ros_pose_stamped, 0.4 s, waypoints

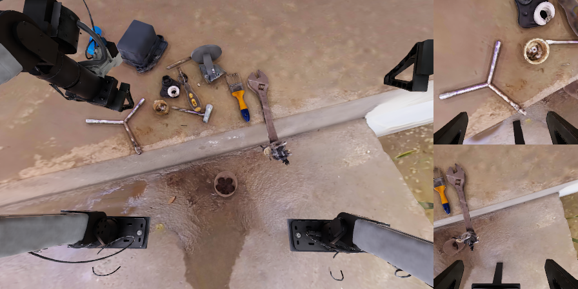R 273 -345 531, 45 0 -89, -1 -100 -1, 90. L 325 278 383, 26 -7 -96, -25 -97 0, 88. Camera 44 2 786, 37 1 -93, 2 -100 -1
right_pose: {position: {x: 0.2727, y: -0.3451, z: 0.5307}, orientation: {x: -0.973, y: 0.005, z: -0.231, w: 0.003}}
right_gripper: {position: 0.0905}
left_pose: {position: {x: 0.3252, y: 0.2784, z: 0.3828}, orientation: {x: 0.982, y: -0.126, z: 0.136, w: 0.020}}
left_gripper: {position: 0.0879}

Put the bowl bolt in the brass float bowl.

right_pose: {position: {x: 0.2727, y: -0.3450, z: 0.5307}, orientation: {x: -0.973, y: 0.005, z: -0.231, w: 0.004}}
right_gripper: {position: 0.0908}
left_pose: {position: {x: 0.3219, y: 0.2828, z: 0.3793}, orientation: {x: 0.980, y: -0.148, z: 0.131, w: 0.024}}
left_gripper: {position: 0.0921}
